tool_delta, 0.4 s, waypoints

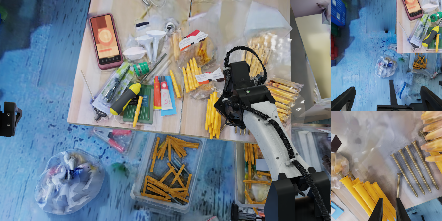R 186 918 294, 1 98 20, 76 12 -63, 18. L -364 679 219, 5 89 44, 99 0 -11, 94. Camera 975, 0 95 31, 100 0 0

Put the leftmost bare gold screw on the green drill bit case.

R499511520495497500499 L500500500
